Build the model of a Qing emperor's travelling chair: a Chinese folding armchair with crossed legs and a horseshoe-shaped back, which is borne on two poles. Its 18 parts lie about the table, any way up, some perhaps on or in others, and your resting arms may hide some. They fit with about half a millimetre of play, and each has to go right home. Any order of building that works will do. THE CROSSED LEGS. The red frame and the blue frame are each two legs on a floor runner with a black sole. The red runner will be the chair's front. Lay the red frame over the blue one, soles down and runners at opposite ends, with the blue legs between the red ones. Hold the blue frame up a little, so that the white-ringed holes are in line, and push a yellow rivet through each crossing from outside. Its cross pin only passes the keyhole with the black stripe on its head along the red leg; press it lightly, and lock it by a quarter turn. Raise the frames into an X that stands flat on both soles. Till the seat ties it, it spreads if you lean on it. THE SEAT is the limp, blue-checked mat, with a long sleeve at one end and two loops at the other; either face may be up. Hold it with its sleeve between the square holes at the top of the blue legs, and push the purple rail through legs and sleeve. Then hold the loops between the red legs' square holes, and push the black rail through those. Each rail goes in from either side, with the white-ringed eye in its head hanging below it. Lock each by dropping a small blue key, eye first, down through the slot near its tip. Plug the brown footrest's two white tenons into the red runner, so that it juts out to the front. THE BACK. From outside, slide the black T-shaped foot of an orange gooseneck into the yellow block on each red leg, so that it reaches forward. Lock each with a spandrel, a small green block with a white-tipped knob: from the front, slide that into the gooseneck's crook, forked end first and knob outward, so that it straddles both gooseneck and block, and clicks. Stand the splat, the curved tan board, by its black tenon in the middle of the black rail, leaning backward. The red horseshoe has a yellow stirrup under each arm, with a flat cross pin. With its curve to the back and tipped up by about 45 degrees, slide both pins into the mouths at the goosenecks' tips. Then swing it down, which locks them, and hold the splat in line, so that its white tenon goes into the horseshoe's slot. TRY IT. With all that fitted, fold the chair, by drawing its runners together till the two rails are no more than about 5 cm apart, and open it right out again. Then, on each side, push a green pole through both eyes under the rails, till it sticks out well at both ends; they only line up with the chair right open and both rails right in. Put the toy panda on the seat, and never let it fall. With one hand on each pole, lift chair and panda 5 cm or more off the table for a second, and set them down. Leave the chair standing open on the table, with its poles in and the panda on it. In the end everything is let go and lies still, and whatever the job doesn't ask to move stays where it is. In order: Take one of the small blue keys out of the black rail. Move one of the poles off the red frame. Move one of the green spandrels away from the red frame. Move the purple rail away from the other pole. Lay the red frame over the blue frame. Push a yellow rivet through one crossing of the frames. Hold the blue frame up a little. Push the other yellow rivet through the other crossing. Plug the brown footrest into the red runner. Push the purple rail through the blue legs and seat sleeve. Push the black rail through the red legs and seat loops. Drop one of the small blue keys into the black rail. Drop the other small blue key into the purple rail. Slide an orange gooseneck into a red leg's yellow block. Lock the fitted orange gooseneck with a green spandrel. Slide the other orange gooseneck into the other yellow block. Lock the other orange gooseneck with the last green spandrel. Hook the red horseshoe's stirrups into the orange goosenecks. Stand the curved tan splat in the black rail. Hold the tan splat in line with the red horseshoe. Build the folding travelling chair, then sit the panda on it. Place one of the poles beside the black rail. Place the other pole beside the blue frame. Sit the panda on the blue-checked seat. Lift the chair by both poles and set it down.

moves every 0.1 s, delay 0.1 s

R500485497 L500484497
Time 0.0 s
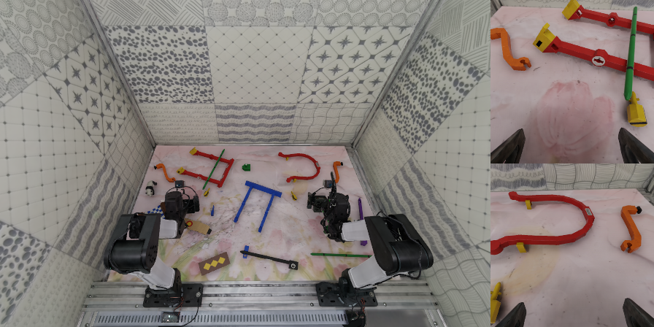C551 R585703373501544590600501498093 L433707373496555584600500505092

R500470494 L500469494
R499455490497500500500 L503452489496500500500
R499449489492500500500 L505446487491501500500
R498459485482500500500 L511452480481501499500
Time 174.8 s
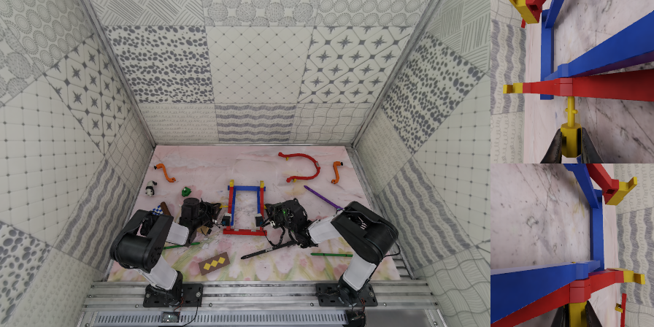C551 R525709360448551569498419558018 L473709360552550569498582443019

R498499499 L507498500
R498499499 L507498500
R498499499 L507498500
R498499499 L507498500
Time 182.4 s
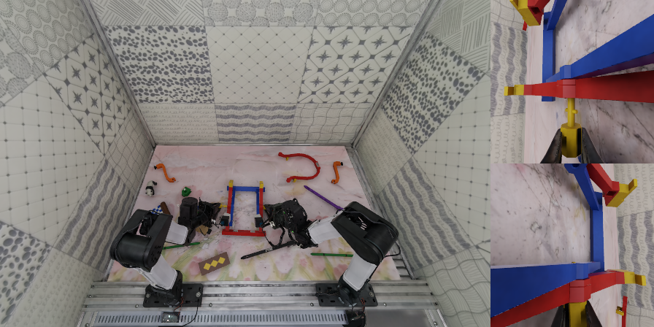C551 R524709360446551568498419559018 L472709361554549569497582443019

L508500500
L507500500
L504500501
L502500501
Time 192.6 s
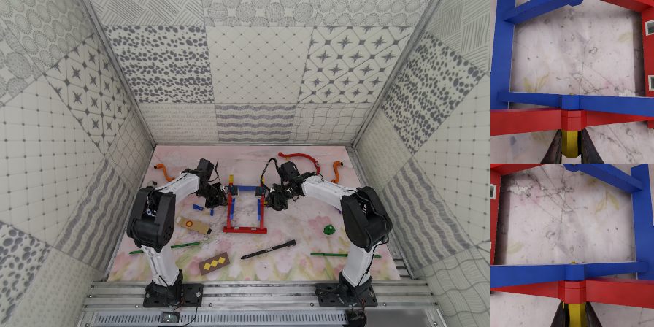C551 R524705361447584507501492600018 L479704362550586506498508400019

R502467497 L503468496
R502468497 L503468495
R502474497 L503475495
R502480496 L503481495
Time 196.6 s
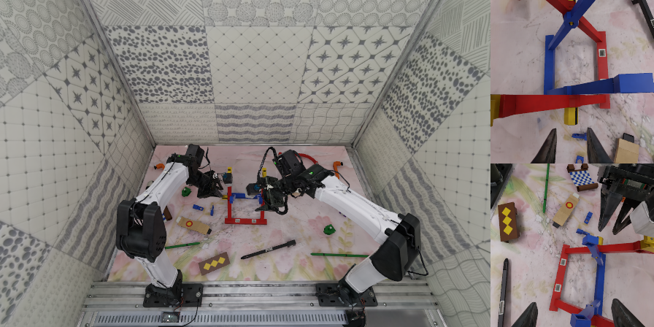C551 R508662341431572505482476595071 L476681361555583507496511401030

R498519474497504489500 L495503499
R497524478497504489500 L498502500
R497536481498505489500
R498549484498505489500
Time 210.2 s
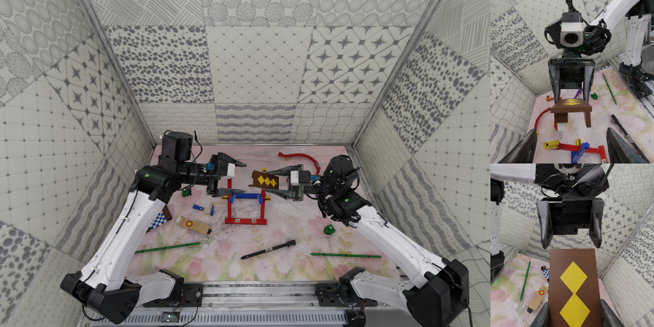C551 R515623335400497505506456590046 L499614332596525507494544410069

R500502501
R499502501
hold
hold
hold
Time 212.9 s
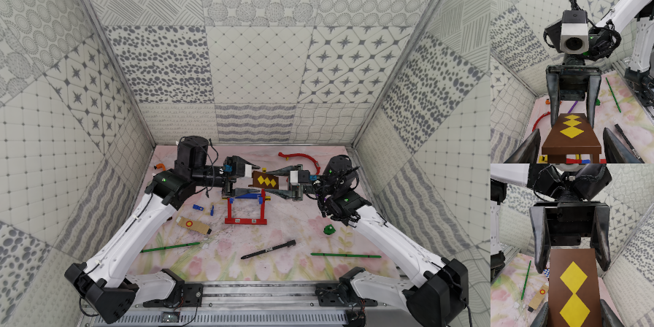C551 R515624335400498505505457590046 L509616332597524508497543410062

L500501500500500500460
L500500499500500500460
L500500499500500500460
L500500499500500500460
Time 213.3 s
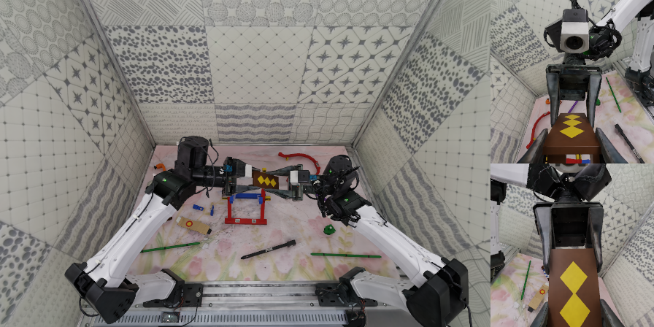C551 R515624335400498505506457590046 L509617332597524509498543410047

hold
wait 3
R500500500500500500516
R500500500500500500516
R500500500500500500515
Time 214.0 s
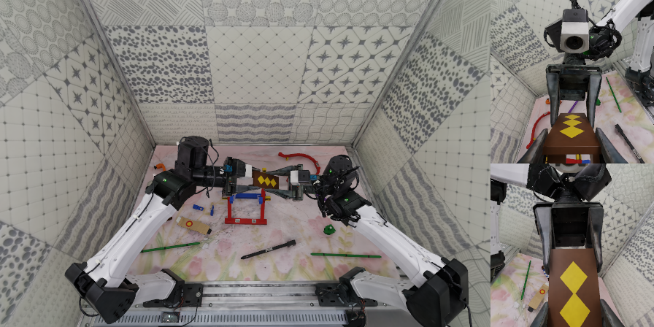C551 R515624335400498505506457590046 L509617332597524509498543410047

L499497500
L499497499
L499497499
R510501500 L499497499
R518502499 L499497499
R523502498 L499497499
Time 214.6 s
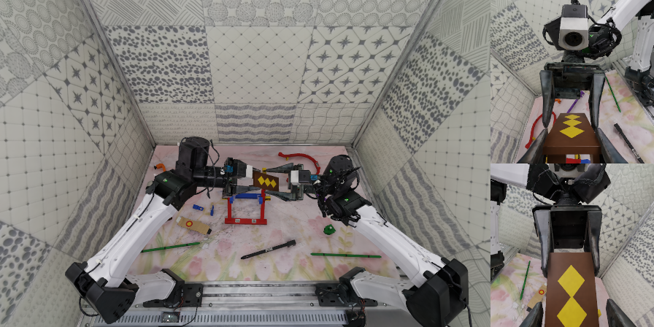C551 R516623335400497505506456590061 L509617332597524509498542409047

R517502494 L499497499
R513501493 L499497499
R511503493498498500500 L499496499
R512504495497498500500 L499496499
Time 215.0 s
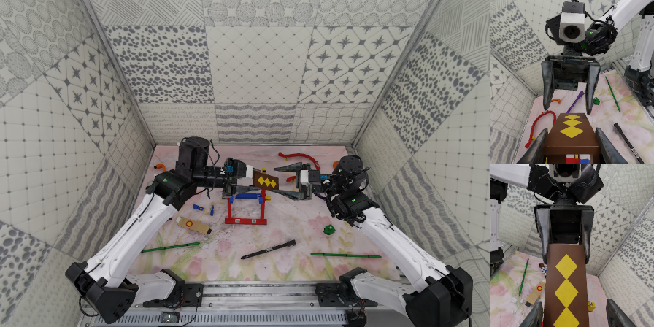C551 R522623336400497506507455589061 L509617332597524509498542409047

R512503495497498500500 L500496499
R510501495 L500497499
R510501494 L500498499
R510501494
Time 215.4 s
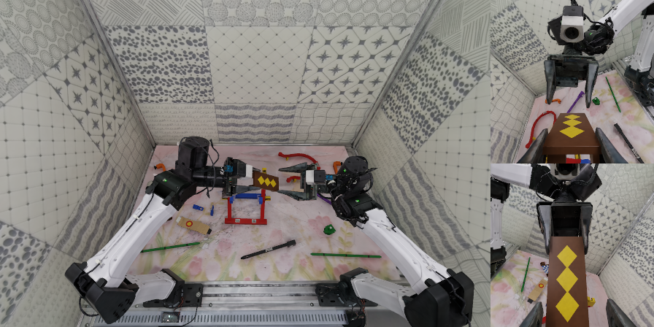C551 R525623336400497506507456589061 L509617332597524509498542409047

R508501494
R505501495
R502502495
R501502497
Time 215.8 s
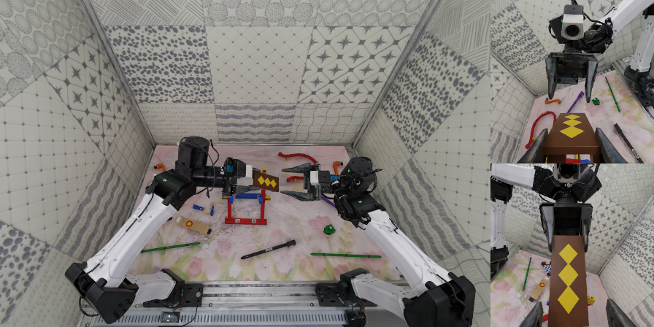C551 R528623335400497505506455589061 L509617332597524508497542409047

R501502497
R501501497
R501501498
hold
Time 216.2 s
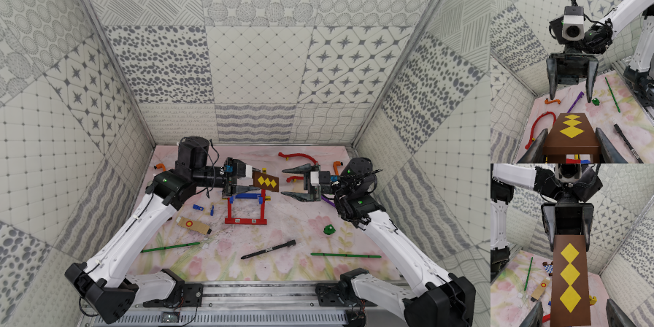C551 R528623335400497504505456590061 L509617332597524508497542409047

hold
hold
hold
hold
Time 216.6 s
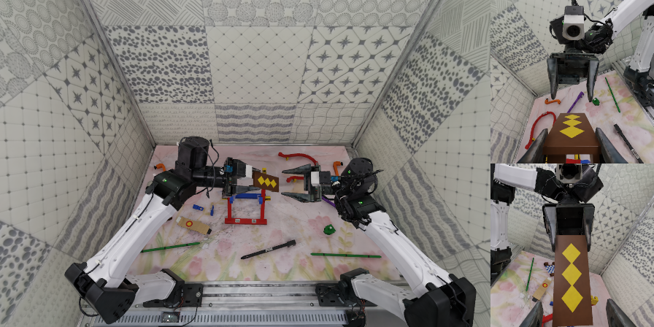C551 R528623334400497504505457590061 L509617332597524508497542409047

R498500499502505496500 L501500501503500501490
R496500499503510491500 L502500502504501502490
R494497499504515488505 L502501503504501502490
R493495499506517486505 L501504503
R494501502505519484505 L502510504
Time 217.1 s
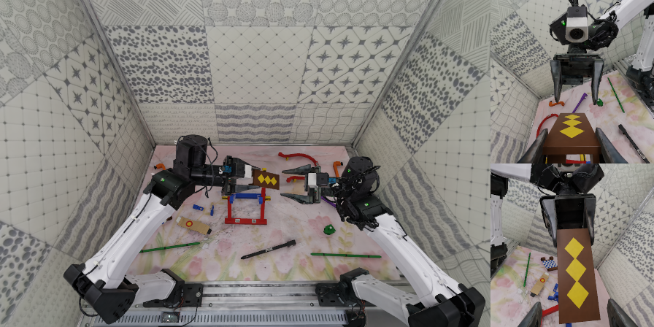C551 R527622333401503512509455589064 L509614332597523509497547412047

R495507505504520483500 L502511504497500503490
R496507507504521482500 L502511504497499502490
R497506507504521482500 L502509504497499502490
R499502507505521482500 L501507503
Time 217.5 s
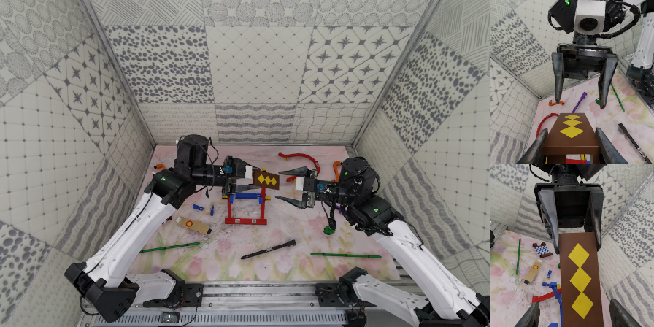C551 R523622331405516527516451585067 L509615332597524508496547412047

R501500507506522483500 L501506503
R503501508505517487500 L501506502
R505502510504512491500 L500504501
R506501511503508494500 L500503501
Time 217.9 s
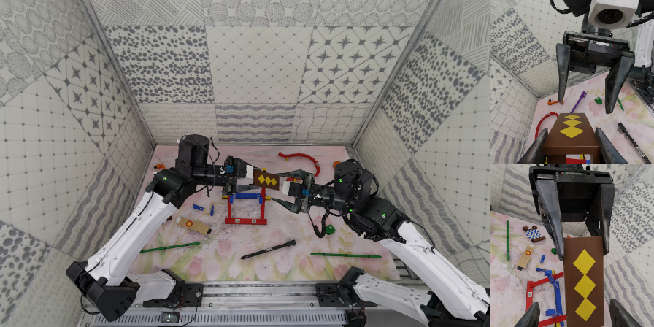C551 R522622330412527539520446582067 L509616332597524508496546411047

R503497506503504497500 L500502500
R500493503504502499500
R499491502504501500500
R498492501504500500500
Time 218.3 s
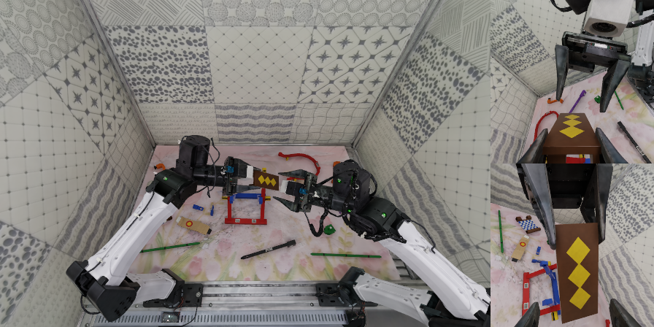C551 R524625332417531545523445580067 L509617333596525509496546411047

R498494500
R498497500
R499498500
hold
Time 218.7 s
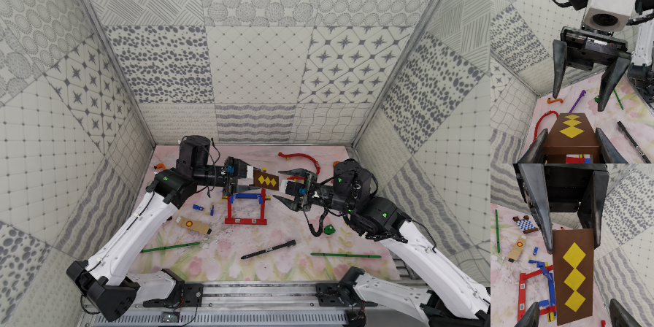C551 R523623332417530547523442578067 L510617333596525509496546411047

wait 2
R492501504
R486503508
R482505510500499501500
R484504511
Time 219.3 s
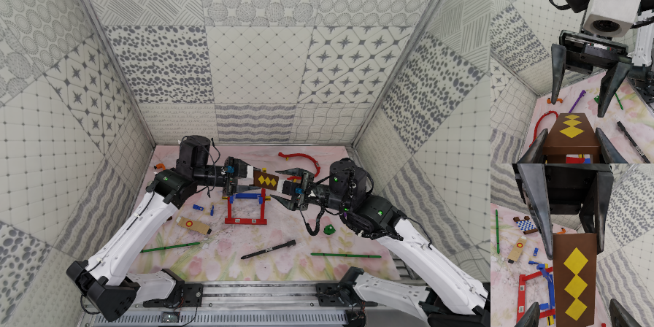C551 R521623333416530546522442578067 L510617333596525509496545411047

R489501508
R491499505500501502495
R492500504500501502495
R492501505
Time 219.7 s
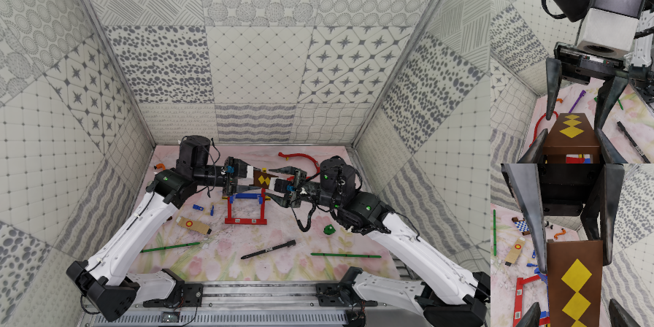C551 R517625336416530545521442578064 L509617333596525509496545411047

R492502506
R492502506
R493502504
R495500503
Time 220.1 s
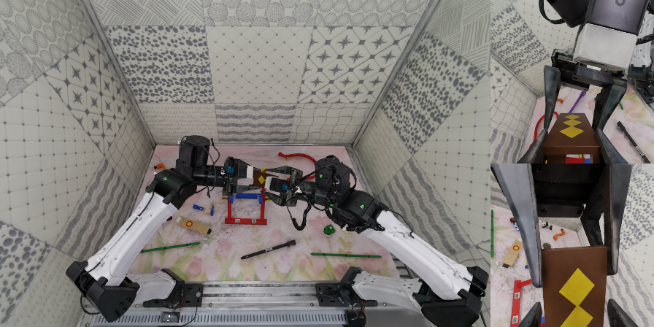C551 R515626337416530545521441578063 L509617333596525509496545411047

R498499502
R499499501
hold
R499499501498500502460
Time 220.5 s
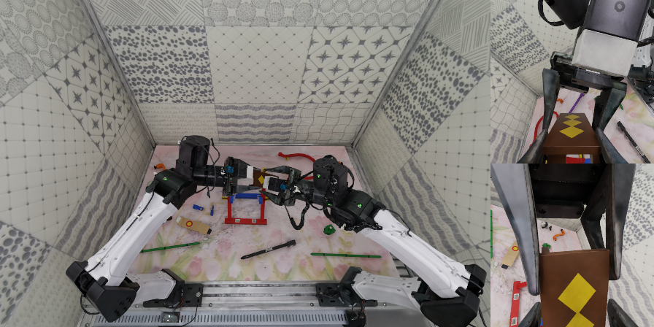C551 R514626338416530546521441578063 L509617333596525509496545411047

R499500500498500501460
R500500500499500501460
R500500501499501501460
R500500501499501501460
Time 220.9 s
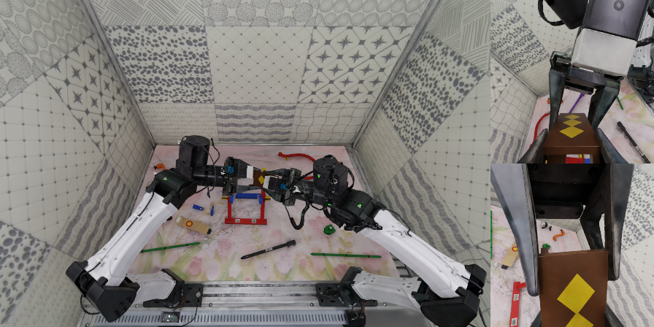C551 R514626338416530546522441578046 L509617333596525509496545411047

hold
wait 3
L500500500500500500516
L500500500500500500516
L500500500500500500515
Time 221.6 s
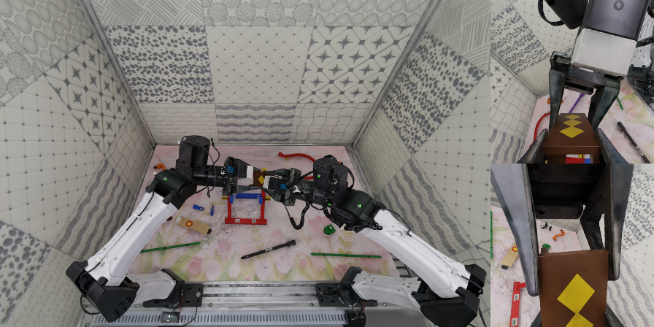C551 R514626338416530546523442579046 L509617333596525509496546411054

hold
L500502500
R500502500502499498490 L500502500
R500502499502499498490 L490500499
R500502499 L483498499
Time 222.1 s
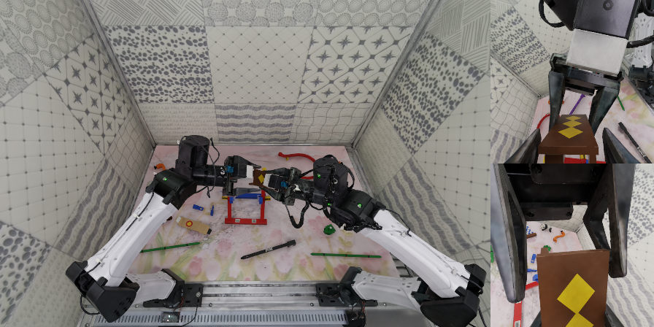C551 R514625338416529546524444579046 L509616333597524509497546411061

L478496497
L482495497
L485493495
L486493495
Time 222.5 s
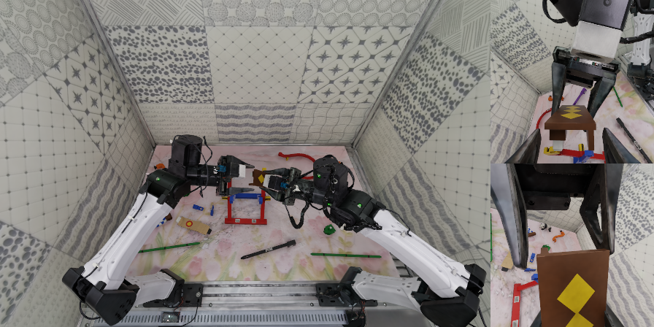C551 R514625338416529546523443579046 L505616333596525510497545411061

L486493496
L486493496
L488494495
L488494496
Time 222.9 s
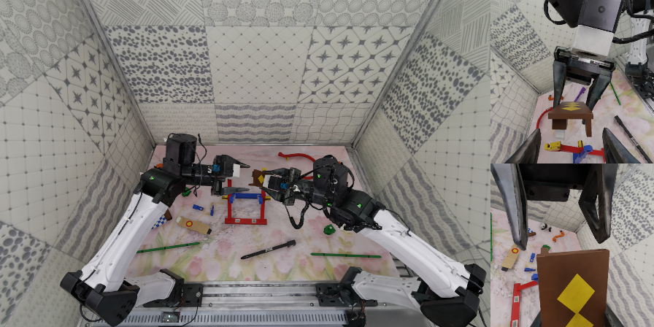C551 R513625338416529546523442578046 L501615332596525509497545411061

L488494496
L490494496
L493495496
L495496497
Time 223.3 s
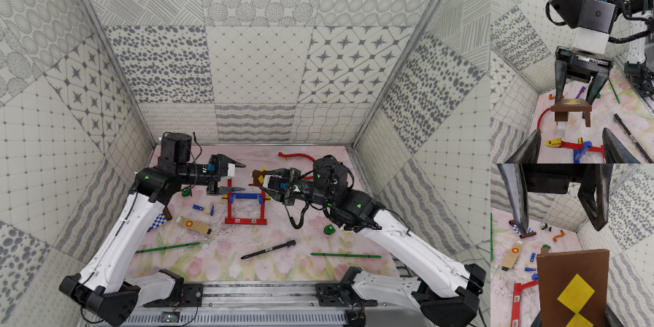C551 R513626338416529546523442579046 L499615332596525509497545411061

L496496497
L496495498
L497495499
L497496499
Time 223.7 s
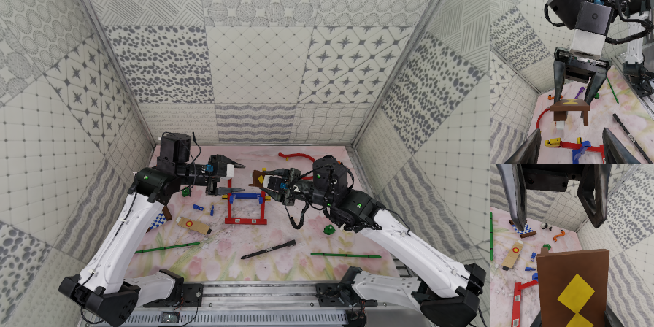C551 R513626338416530546523443579046 L498614332596525509496545411061

L499499499
hold
hold
hold
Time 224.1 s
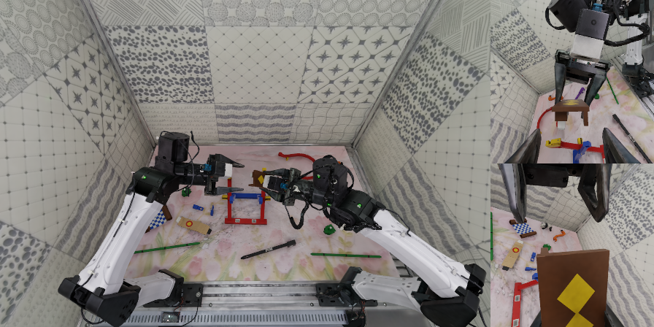C551 R513626338416530546523443579046 L498613331597525508496545411061

hold
R494513502496500497490 L494506503497496502500
R488527505492501493490 L488512505494492503500
R484536506489501491490 L484516507492489504500
R483542507487503489490 L482521508489487505500
R485540505488504489490 L482525510487485506500
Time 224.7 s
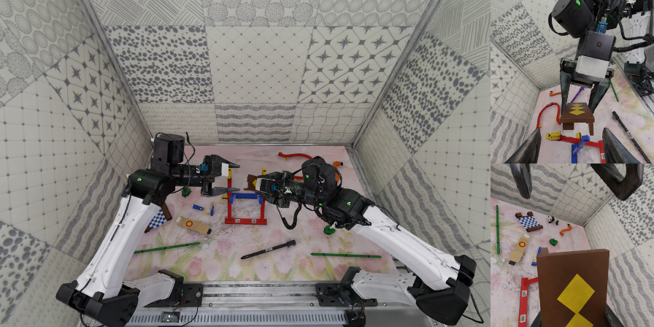C551 R510634339418539543518447583046 L494615332596526513500543410061

R486534504489504491490 L483527511486485507500
R487533503489504491490 L482528511486485507500
R488533503489504490490 L481527511486484507500
R488531501490504491490 L481527511487484506500
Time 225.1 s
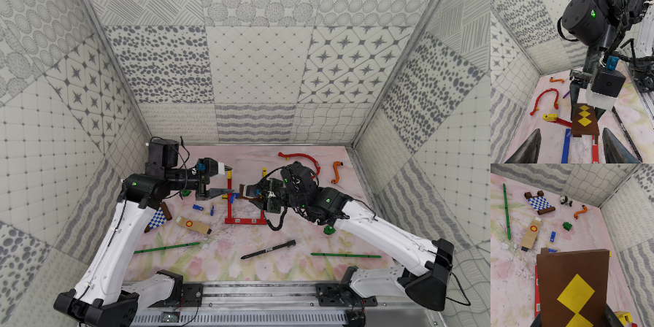C551 R505649339426554539513455588046 L489620334592532522510534406061

R488532500491504490490 L481527510487484506500
R489533498491504489490 L480527511487483506500
R490531499492504489490 L481526511487484506500
R492533498492505489490 L480527511487483506500
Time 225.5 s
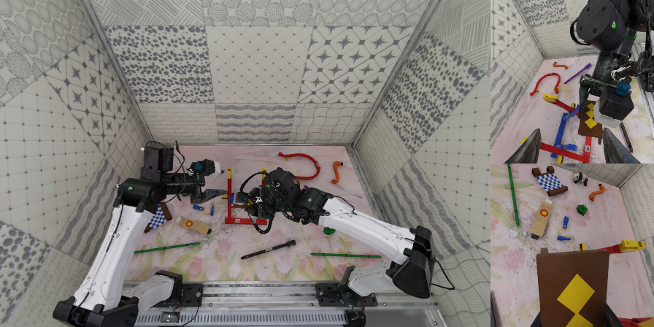C551 R501662338434567534509462592046 L484625336587539530522525406061

R494535496492505488490 L479528511486483506500
R494533496492505488490 L480527510487484506500
R496535496493504487490 L479526510487483505500
R498537498494505487490 L479527510488483505500
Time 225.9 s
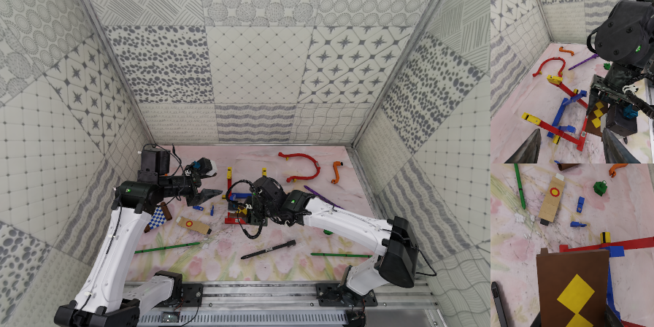C551 R499675335445578529506469595046 L479631339581546538534516407061

R499536498495504487490 L479527509488483505500
R501538503497504486490 L479526509488483505500
R502539507498504486490 L478526509488483505500
R502538511499504487490 L478526509489483505500
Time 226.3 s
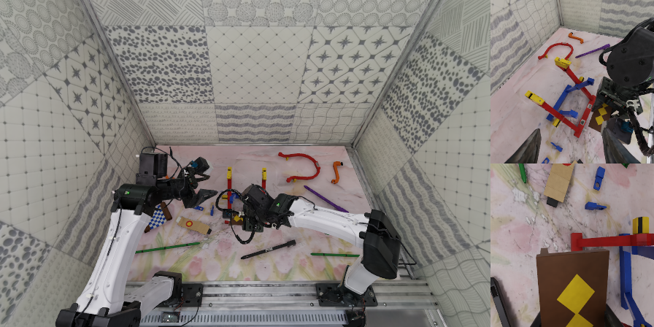C551 R499688334458587526503473596046 L473636341573553544546508412061

R504537516500503488490 L476528510488481506500
R505535520502503489490 L474530510487480506500
R504524519502502492490 L477525509489483505500
R503520520503501495490 L475527509489481505500
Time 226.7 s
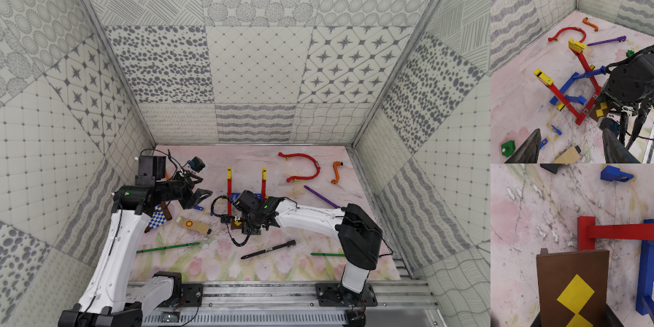C551 R500700336470592525502474597046 L468641343565559548558503418061

R502517521504501498490 L473529510488479505500
R501511518503501499490 L469534511487476506500
R502509512 L467534513487475507500
R504507506 L466533513487474507500
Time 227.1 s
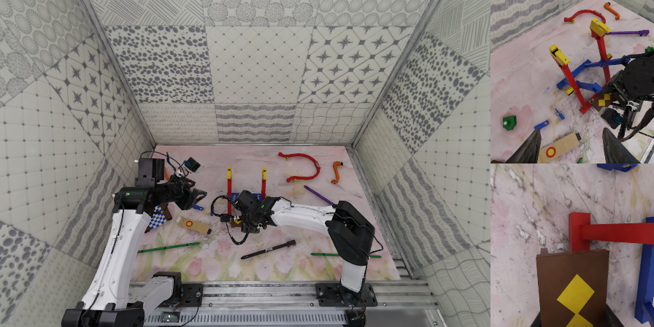C551 R500705341472592528502471596046 L461649346552568552573496431061

R504506505 L466533515487474507500
R505507504 L465535515488473507500
R505507504 L464535515488473507500
R504506503 L463534515489472507500
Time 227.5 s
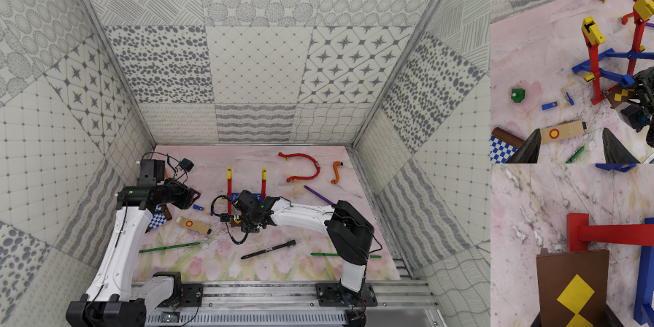C551 R500706341472592529501471596046 L453658348537577552586493450061

R503503502 L463533516490472508500
L464532515491474508500
L467529513492476507500
L470524511494479507500
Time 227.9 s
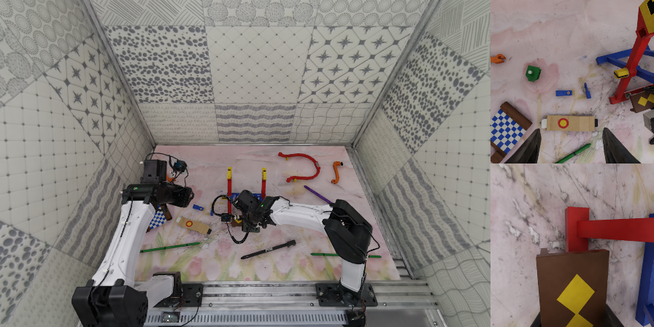C551 R501707342474592528501471596046 L444667352521584550596493472061

L479517508496485506500
L482515507497487505500
L483515506497488505500
L483516506497488505500
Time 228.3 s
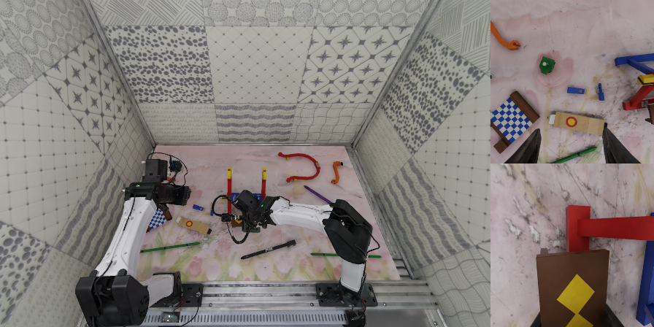C551 R501707342474593528501471596046 L439670354512587549599495484061

L484516505497489505500
R499499501 L484515505497490504500
R498498501 L484514505497490504500
R498498501 L485514504497490504500
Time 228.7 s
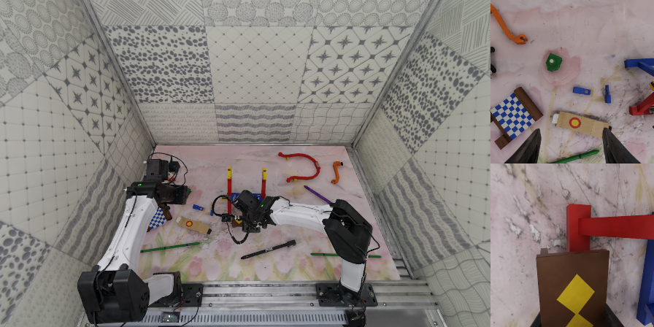C551 R501707342475593528501471596046 L437673355507588547600496492061

L487513504497492504500
L489510503498494504500
L491509502498495504500
L492508502499496504500
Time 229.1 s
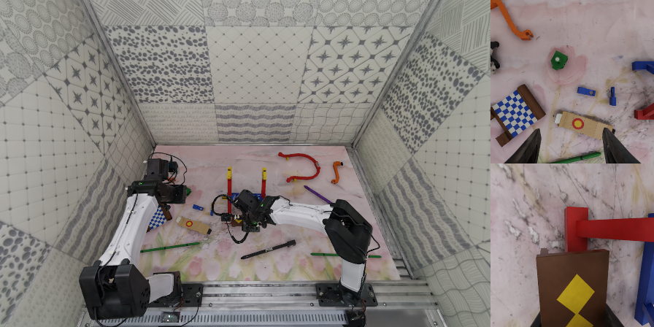C551 R501707342474592528501471596046 L435674356504589546600497496061

L493507501499496503500
L493507501499496503500
L494507501499497503500
L496505501
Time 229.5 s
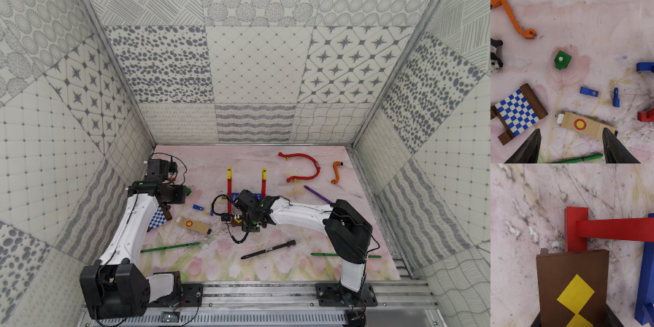C551 R501707342474592528501471596046 L434675356502589546600498498061

L498502501
hold
hold
hold
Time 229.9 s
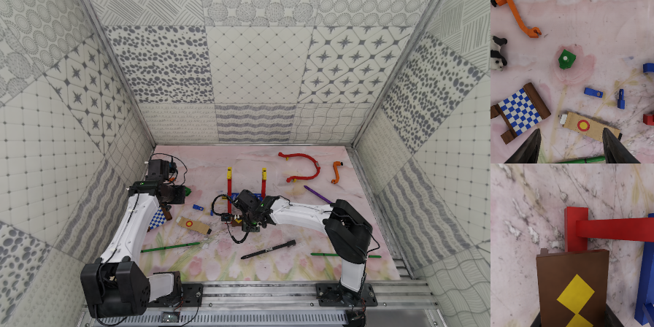C551 R501707342474592528501471596046 L433676356499589545600501500061

hold
R501503500
R501504501501501499490
R501504501
R501504501
R501502501
hold
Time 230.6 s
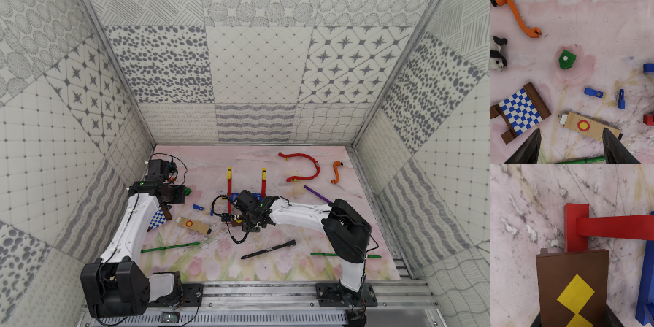C551 R501708342475593529501471596046 L433676356499589545600501500061

hold
R500503500
R501504500
R501506500
R502508499
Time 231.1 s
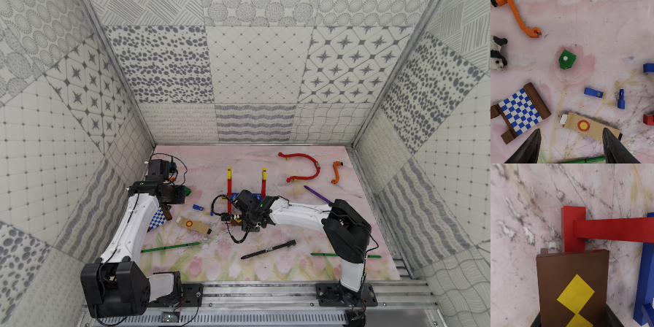C551 R501707343475592530502470595046 L433676356499589545600501500061

R503511498
R504512498
R503513499
R503512499
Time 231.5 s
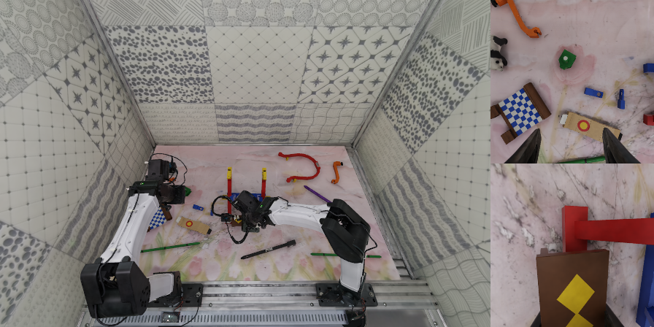C551 R501709343475592530502470595046 L433676356499589545600501500061

R502510499
R502510498
R502510498
R502510498
R502510499
R502510499
R502510498
R502510498
R502510498
R502510498
R502510498
R502510498
R502510498
R502502498
R502495497
R502488497
R502481496
R502481497
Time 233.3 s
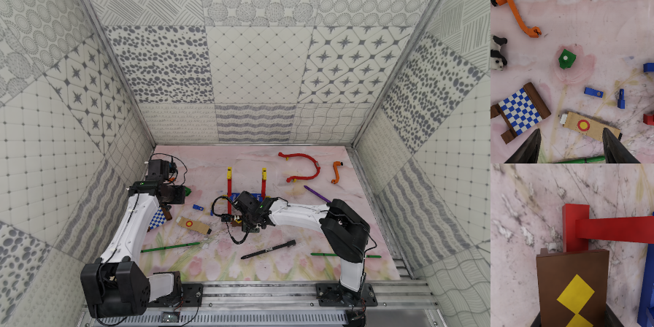C551 R501709343475592530502470595046 L433676356499589545600501500061

R500481499
R500484499
R500485499
R499485500501501502490
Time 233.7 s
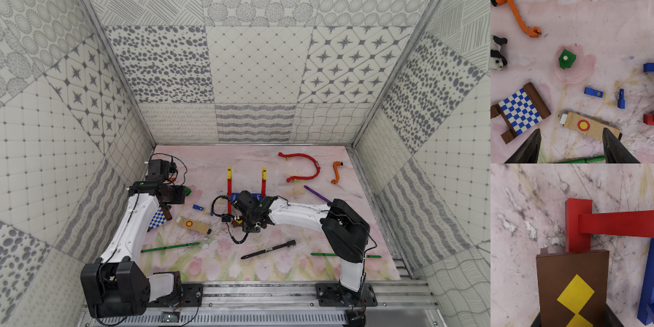C551 R502709342477593528501471596046 L433676356499589545600501500061

R498487501501501503490
R498492501
hold
R500502500
